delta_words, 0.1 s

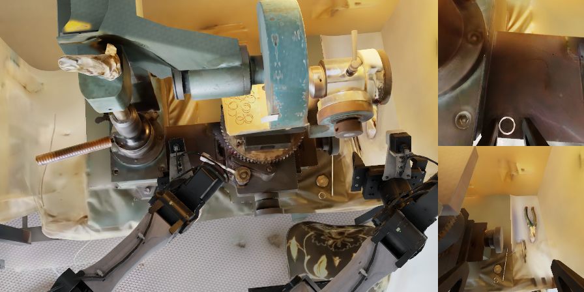R 321 1061 268, -7 56 82, 100 1 8, 92. L -88 1229 270, -11 80 59, 99 2 15, 28. Camera 1367, 0 97 26, 100 0 0

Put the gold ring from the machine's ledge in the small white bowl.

R right 0 L left 3 down 4 near 3 tipnear 1 tipleft 1 close 1
